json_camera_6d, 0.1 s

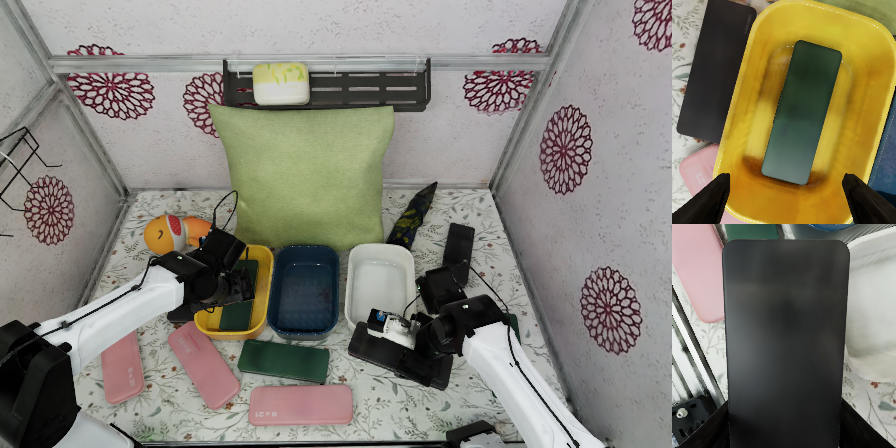R 135 258 759, -32 51 80, 35 -72 60, 70. L -249 156 861, -8 28 96, 97 -21 14, 86. Camera 878, 0 -64 -77
{"right": {"position": [0.135, 0.258, 0.759], "rotation": [-0.882, -0.469, -0.047, 0.350, -0.717, 0.603], "gripper": 0.070}, "left": {"position": [-0.249, 0.156, 0.861], "rotation": [-0.241, -0.936, 0.255, 0.967, -0.211, 0.142], "gripper": 0.086}}

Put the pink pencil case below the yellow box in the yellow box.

{"right": {"position": [0.135, 0.258, 0.759], "rotation": [-0.882, -0.469, -0.047, 0.350, -0.717, 0.603], "gripper": 0.029}, "left": {"position": [-0.272, 0.193, 0.829], "rotation": [-0.372, -0.893, 0.252, 0.916, -0.308, 0.258], "gripper": 0.086}}
